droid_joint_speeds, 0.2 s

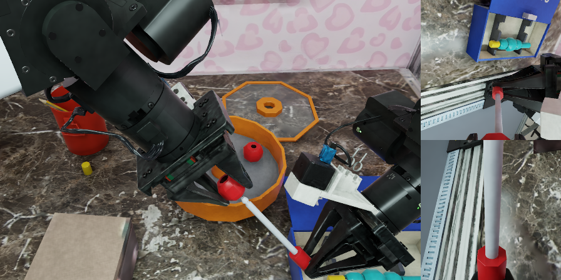R joints 19 77 51 -68 -53 -65, 139 -115 146, -31 75 -59, 91 6 -40, 15. L joints -49 89 88 -62 26 -66, 182 -16 242, -6 -61 -79, 21 -79 58, 26. Camera -56 19 543, 71 -4 -70, -6 -100 0

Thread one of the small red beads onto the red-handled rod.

[0.02, 0.01, 0.00, 0.00, 0.01, 0.00, 1.00, -0.01, -0.02, -0.04, 0.03, 0.00, -0.04, 0.85]
